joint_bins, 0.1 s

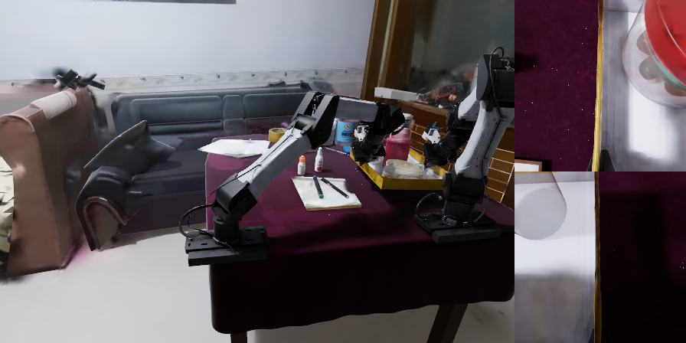R joints -31 73 32 -17 -17 -16, 275 -416 65, 58 -1 -81, -14 -99 -9, 2. L joints -66 149 139 -57 -28 -54, 315 -189 73, 57 -11 -82, -13 -99 5, 2. Camera -588 315 458, 91 -12 -40, -13 -99 0

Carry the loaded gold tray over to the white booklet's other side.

128 132 124 137 129 129 0 128 129 123 134 128 128 0
